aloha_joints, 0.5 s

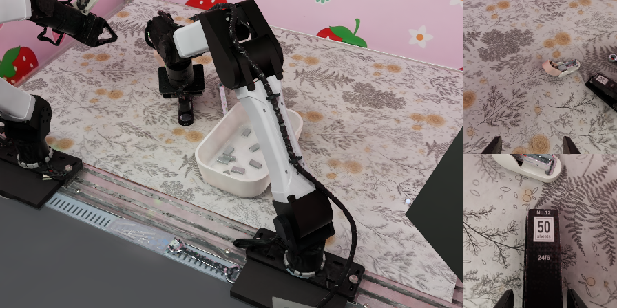R joints 58 129 95 -27 14 23, 319 127 39, 45 26 -85, 52 -86 1, 44. L joints 13 56 37 -25 21 20, 293 313 167, 74 -20 -64, -26 -97 0, 50. Camera -535 -444 795, 65 34 -69, 45 -89 -2
[0.228, 0.986, 0.645, -0.428, 0.372, 0.347, 0.52, 1.017, 2.258, 1.651, -0.467, 0.251, 0.398, 0.46]

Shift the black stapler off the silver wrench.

[0.228, 0.986, 0.645, -0.428, 0.372, 0.347, 0.52, 1.002, 2.295, 1.697, -0.450, 0.242, 0.387, 0.44]
